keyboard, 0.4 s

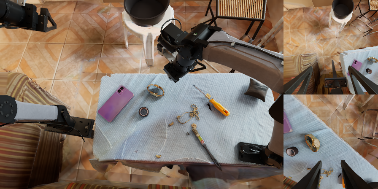R 82 606 322, -12 98 15, 79 0 62, 49. L -374 410 425, 10 88 46, 98 -1 -20, 92. Camera 715, -8 93 37, 100 9 0

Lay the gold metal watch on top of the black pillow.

R> a36 f16 w5 k1 q4 x5
